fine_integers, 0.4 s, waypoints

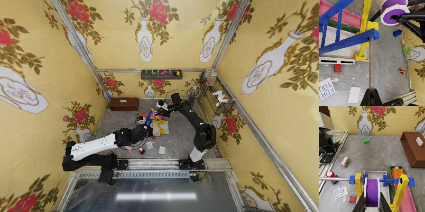R 312 -40 283, -3 90 -43, 100 4 0, 20. L 184 9 256, 61 -45 -64, 0 -82 58, 6. Camera -134 -53 893, 65 0 -76, 0 -100 -1
31236,-4018,28324,-14909,-15498,-9506,1977,18400,916,25572,24103,2644,8280,619

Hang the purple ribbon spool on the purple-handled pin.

31840,-2431,26744,-15281,-15401,-9647,0,18419,929,25579,24103,2650,8304,0
